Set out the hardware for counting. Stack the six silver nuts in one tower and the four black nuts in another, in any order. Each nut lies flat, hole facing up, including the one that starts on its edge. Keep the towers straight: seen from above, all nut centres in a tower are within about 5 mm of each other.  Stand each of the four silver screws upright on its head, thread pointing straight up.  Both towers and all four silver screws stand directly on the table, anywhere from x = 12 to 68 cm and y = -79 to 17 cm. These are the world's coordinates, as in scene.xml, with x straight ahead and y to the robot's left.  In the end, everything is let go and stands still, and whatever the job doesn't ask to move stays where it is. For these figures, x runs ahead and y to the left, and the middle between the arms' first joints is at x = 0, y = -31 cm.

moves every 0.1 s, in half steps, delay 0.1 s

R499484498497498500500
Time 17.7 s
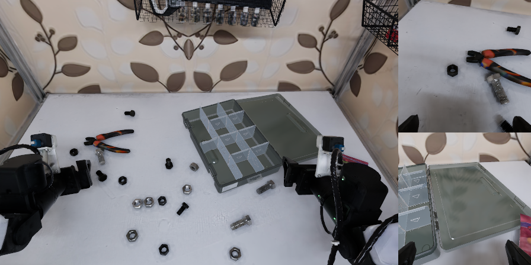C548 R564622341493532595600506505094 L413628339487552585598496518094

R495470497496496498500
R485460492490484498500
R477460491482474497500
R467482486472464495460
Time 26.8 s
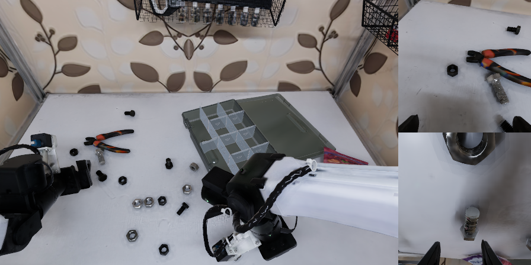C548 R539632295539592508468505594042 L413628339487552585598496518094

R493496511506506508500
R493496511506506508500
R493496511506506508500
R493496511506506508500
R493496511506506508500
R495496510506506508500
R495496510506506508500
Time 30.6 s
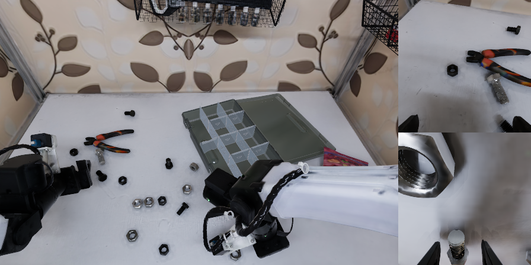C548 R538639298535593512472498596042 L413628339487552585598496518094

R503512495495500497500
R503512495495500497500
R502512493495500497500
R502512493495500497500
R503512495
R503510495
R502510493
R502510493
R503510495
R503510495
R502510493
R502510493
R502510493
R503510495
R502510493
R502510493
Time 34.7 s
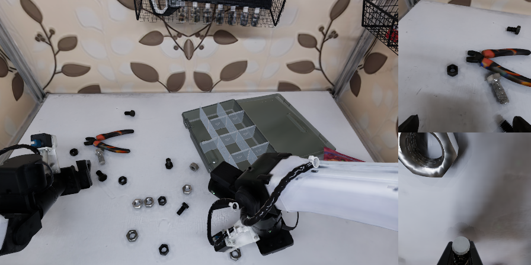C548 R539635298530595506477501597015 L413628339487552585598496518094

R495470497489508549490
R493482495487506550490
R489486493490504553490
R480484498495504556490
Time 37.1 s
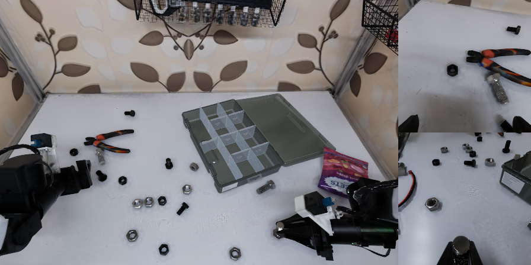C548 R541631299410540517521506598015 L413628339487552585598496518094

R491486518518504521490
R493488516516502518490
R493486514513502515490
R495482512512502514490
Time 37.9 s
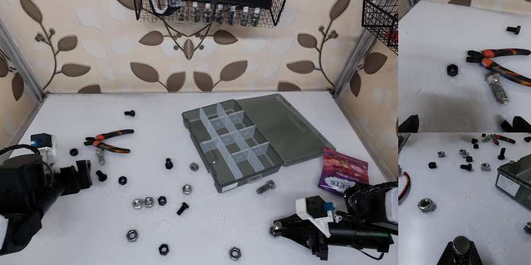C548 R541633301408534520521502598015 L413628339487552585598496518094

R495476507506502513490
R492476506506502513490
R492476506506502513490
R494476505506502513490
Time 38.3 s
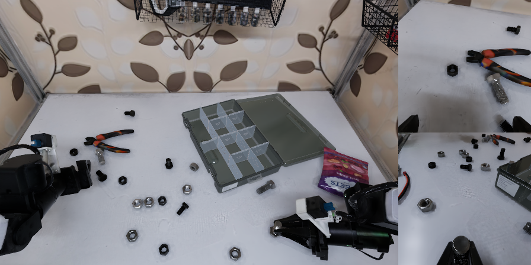C548 R541633301408534520521501598015 L413628339487552585598496518094

R494476505506502513490
R494476508504502515490
R492476506504502515490
R492476506504502515490
R494476505506502513490
R494476505504502515490
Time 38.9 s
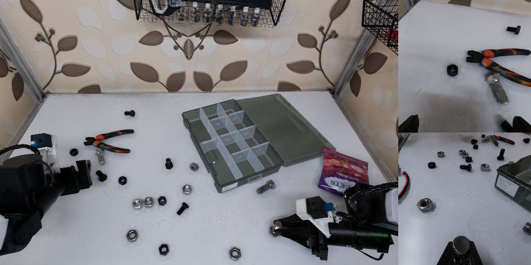C548 R541633301408534520522500598015 L413628339487552585598496518094

R494476505503502513490
R494476505503502513490
R494476505503502513490
R494476505503502513490
R494476505503502513490
R494476505503502513490
R494476505503502513490
R494476505503502513490
R494478505505502512490
R495482504503500510490
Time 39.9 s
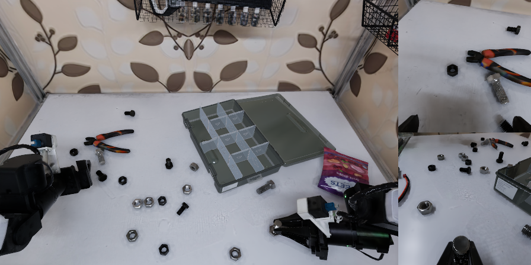C548 R540632301407531521522500598015 L413628339487552585598496518094

R497488503502500506490
R498492501
R500494503
R500494503
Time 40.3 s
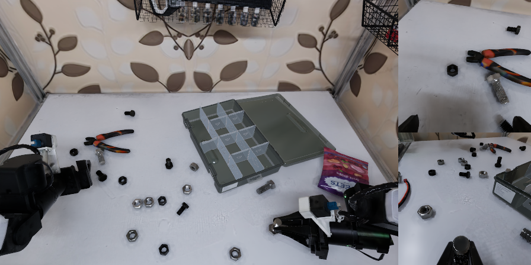C548 R540631301407529521522501597015 L413628339487552585598496518094

R498500501
R498506501
R498512501
R498512501
R498514501
R498514501
R498512501
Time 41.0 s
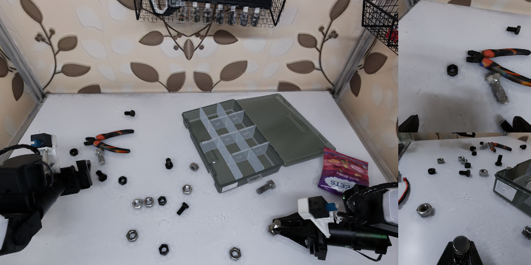C548 R540632301407529521522501597015 L413628339487552585598496518094

R498506501
hold
hold
hold
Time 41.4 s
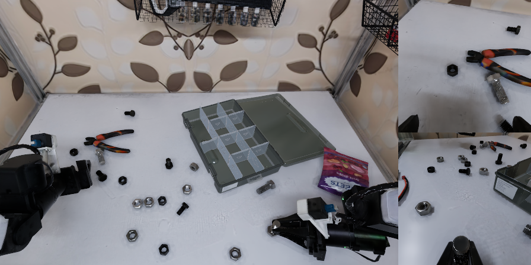C548 R540633301407529521522501597015 L413628339487552585598496518094

R500502500503500500536
R500502500501500502536
R499502498500500500525
R500504497
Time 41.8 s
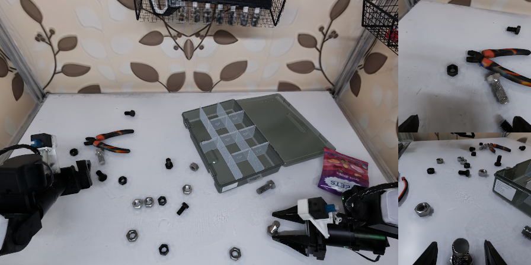C548 R540633302406527522523500597048 L413628339487552585598496518094

R500504497
R502504499
R502488499
R502470499
R501442504499504493500
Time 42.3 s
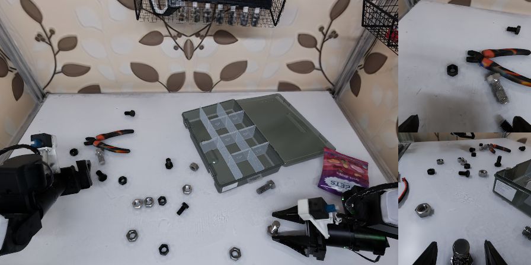C548 R540632301406527522523500597049 L413628339487552585598496518094

R501422510498508488500
R502434521492518481538
R504462526481526474538
R506498532470534468520
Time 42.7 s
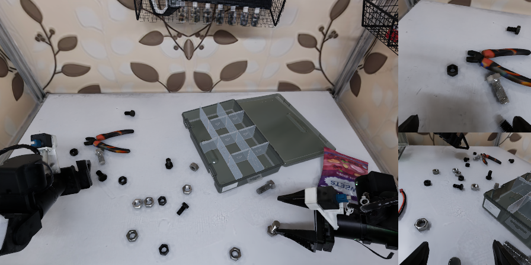C548 R539619303408529528527493596076 L413628339487552585598496518094

R511518541469542463500
R517524548469548461500
R522522557475550458500
R526518562478552458500
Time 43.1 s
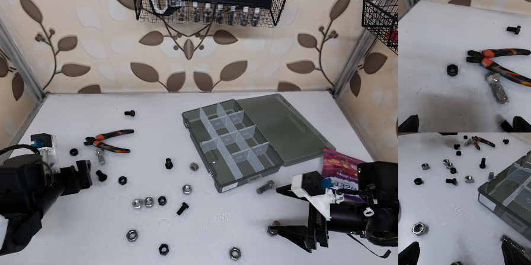C548 R538619305417545533538502593086 L413628339487552585598496518094

R530512566481554459500
R532500572485554458500
R533488579491554458500
R533486577489554459500
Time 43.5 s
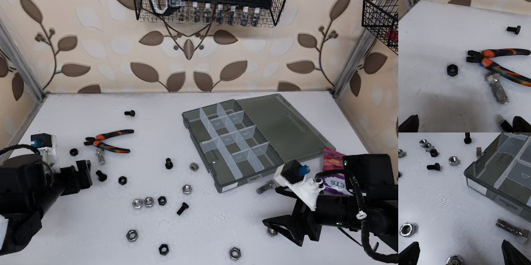C548 R537622310432563537553508584086 L413628339487552585598496518094

R535490572486554459500
R537492568483556462500
R537490566483554462500
R537488566485554463500
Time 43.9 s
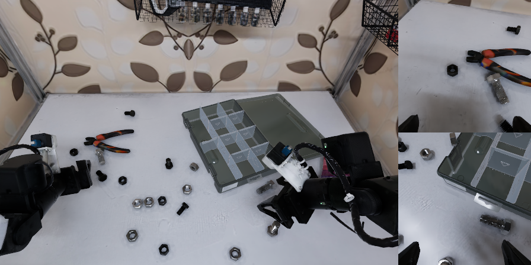C548 R538622316450577539568508573086 L413628339487552585598496518094

R536486564484552466500
R533490561486550468500
R532494557487546469500
R527502548494538474500
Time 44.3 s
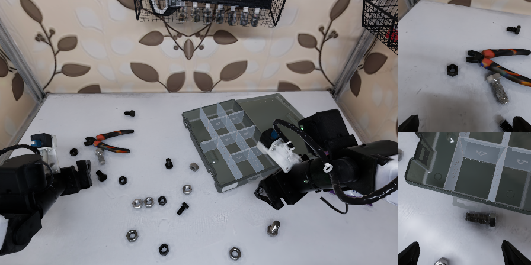C548 R539623322468588534582508557086 L413628339487552585598496518094

R526504540499530480500
R523502536504522483500
R520496539508518485500
R514486541514514488500
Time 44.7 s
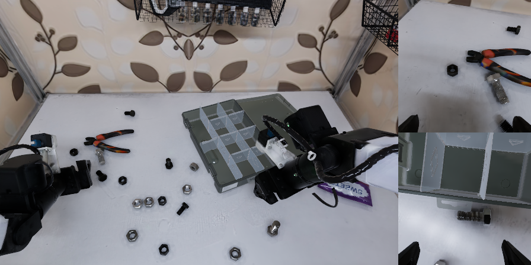C548 R541627324477593528588507547086 L413628339487552585598496518094

R512488539517510489500
R511490541518508490500
R511494541518506490500
R510494539518506490500
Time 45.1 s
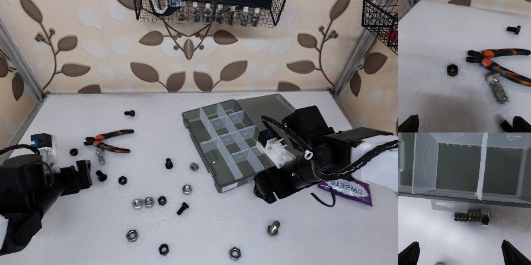C548 R541628324479594528589507545086 L413628339487552585598496518094

R511492538518506490500
R511490535518506490500
R512490532517506489500
R513490531515506490500
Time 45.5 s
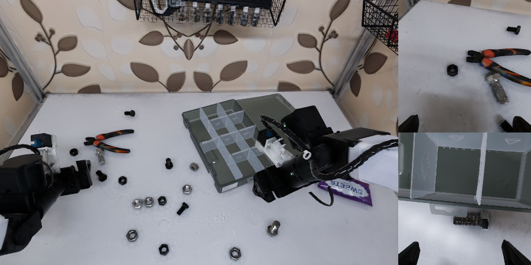C548 R541628325478593529589507545086 L413628339487552585598496518094

R512490529515506490500
R512490529515506490500
R512490529515506490500
R513490531515506490500
R513490531515506490500
R512490529515506490500
R512490529515506490500
R512490529515506490500
R512490529515506490500
R513490531515506490500
R510490528513504491500
R511492525513504491500
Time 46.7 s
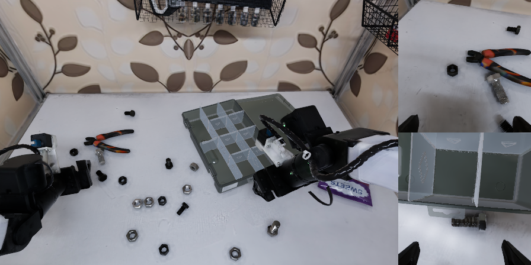C548 R541628326480593530589505544086 L413628339487552585598496518094

R509492523512504492500
R509492523512504492500
R510492521511504491500
R510492521511504491500
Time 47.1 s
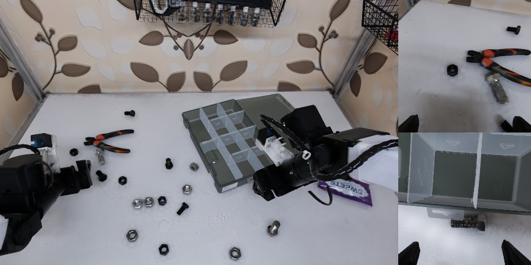C548 R541628326480593531590505544086 L413628339487552585598496518094

R510492521511504491500
R510492521511504491500
R510492521509504492500
R508492519509504495500
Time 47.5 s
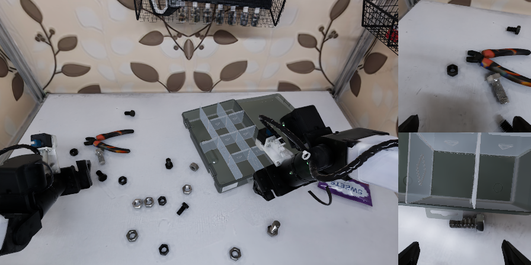C548 R542628326481593531590503544086 L413628339487552585598496518094

R507492518509504495500
R506492519509504495500
R507492518509504495500
R507492518509502495500
R506492516509502495500
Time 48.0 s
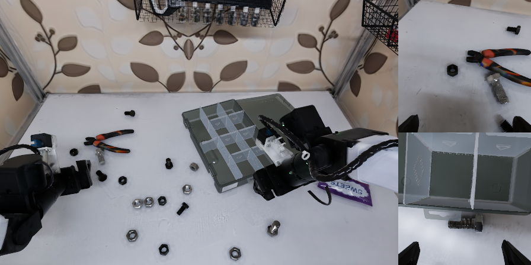C548 R542628327482593532590503544086 L413628339487552585598496518094

R501508520507500496495
R497526521507496496495
R498538520507496496500
R499540514507496496500
R499530517510496497500
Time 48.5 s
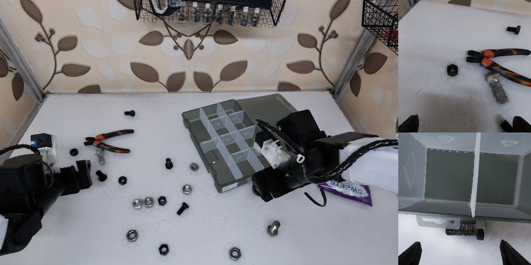C548 R542633327482593531590503544082 L413628339487552585598496518094

R497520521512496498500
R497516521512496498500
R499510517510498497500
R500510516509498498500
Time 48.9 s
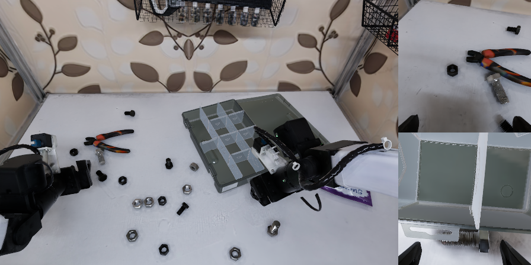C548 R541638328482593531589502545082 L413628339487552585598496518094

R502512514509498498500
R502516514507498496500
R502512512507498496500
R503506513507498496500
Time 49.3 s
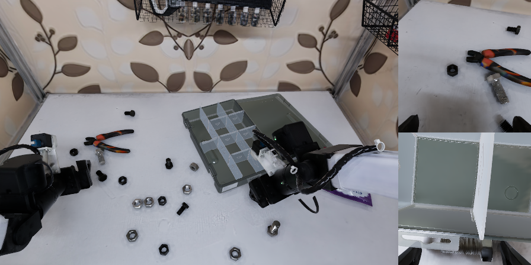C548 R541640328482593532589502545082 L413628339487552585598496518094

R503500513507498496500
R502498512507498496500
R503498510507498496500
R503498510507498496500
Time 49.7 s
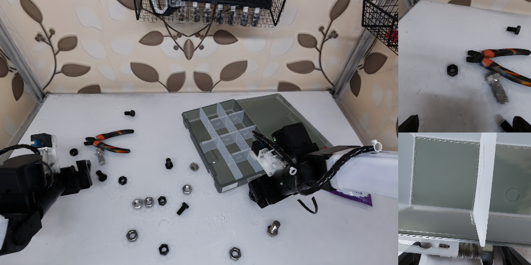C548 R541641328481593532589502545082 L413628339487552585598496518094

R503498510506498498500
R503498510506498498500
R503498510505498496500
R502498509505498496500
R503498510505500496500
R503498510505500496500
R503498510506500498500
R503498510506500498500
R503498510505500496500
R504498507505498496500
R504498507505500496500
R504498507505500496500
R504498507505500496500
R505498509505500496500
R504498507505500496500
R504498507505500496500
R504498507505500496500
R504498507505500496500
R505498509505500496500
R504498507
